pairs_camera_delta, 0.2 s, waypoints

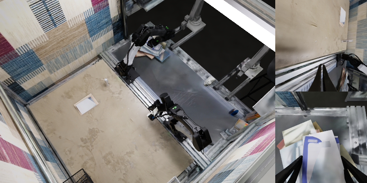R 125 -428 1791, -45 -3 89, 74 -58 35, 92. L 89 119 1501, -71 8 70, -48 -78 -40, 4. Camera 1491, 0 -45 -89

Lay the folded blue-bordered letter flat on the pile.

R: position x=+0 y=-2 z=-4 grip=+1 | L: position x=+0 y=+0 z=+0 rotation rx=+0.0 ry=-0.1 rz=-0.1 grip=-1
